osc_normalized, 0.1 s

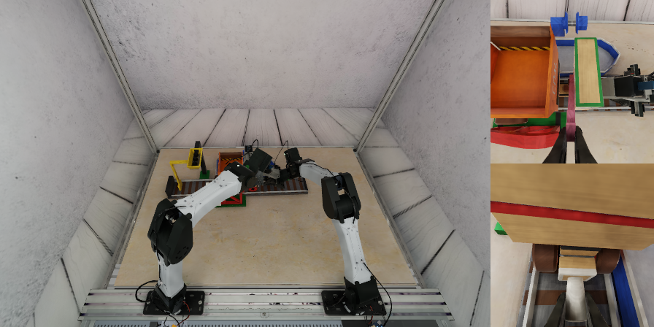R 489 -28 39, 6 82 -57, 99 4 16, 17. L 412 47 196, 67 0 -74, 2 -100 1, 8. Camera -125 54 880, 66 1 -75, 0 -100 -1

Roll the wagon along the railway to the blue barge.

[-0.001, 0.006, 0.012, 0.016, -0.004, 0.011, 0.78, 0.052, 0.002, 0.021, -0.001, 0.005, 0.005, 0.90]
